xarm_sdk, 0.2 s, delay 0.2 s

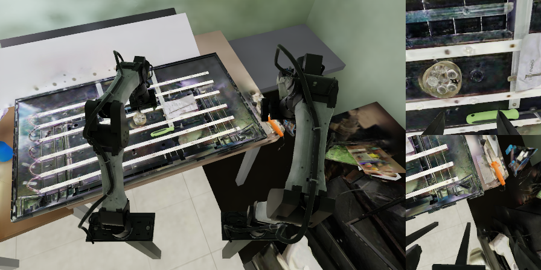R 273 -274 296, 43 0 -90, 2 -100 1, 92. L 456 184 84, 13 -2 -99, 23 -97 5, 52. Camera -171 -22 881, 53 -3 -85, -1 -100 2
right.set_servo_cartesian([273.0, -274.5, 296.4, 179.2, -25.5, 1.3])
right.set_gripper_position(850)
left.set_servo_cartesian([456.1, 184.5, 83.6, 177.1, -6.8, 13.9])
left.set_gripper_position(480)

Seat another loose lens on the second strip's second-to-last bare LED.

right.set_servo_cartesian([273.2, -274.5, 296.6, 179.2, -25.6, 1.3])
left.set_servo_cartesian([461.2, 231.5, 82.0, 178.2, -5.0, 20.9])
left.set_gripper_position(489)
